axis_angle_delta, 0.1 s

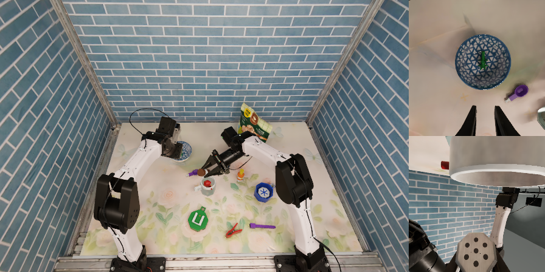R 314 55 158, -43 85 -31, -87 -48 -9, 30. L 429 190 142, 44 -12 -89, -26 -96 0, 23. Camera -112 71 916, 63 -2 -77, -2 -100 1

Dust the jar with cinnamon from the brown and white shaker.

right position: -0.5 -0.4 1.4; rotation: 0.32 0.94 -0.11 5.4; gripper: 2.5
left position: 0.0 0.0 0.0; gripper: 2.4
